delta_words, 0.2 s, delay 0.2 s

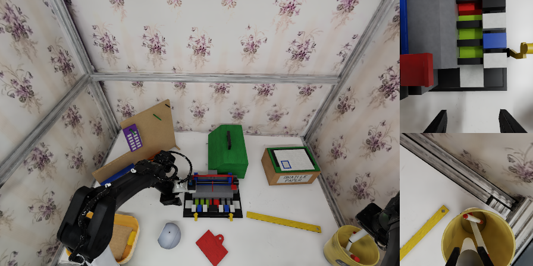R 514 624 197, 31 93 20, 53 1 -85, 15. L -89 773 369, 44 90 0, -2 1 -100, 53. Camera 851, 0 72 70, 100 1 0

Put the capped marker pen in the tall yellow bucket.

R left 6 down 46 near 5 tipnear 2 cw 1 tipleft 2 close 15 L right 0 open 1
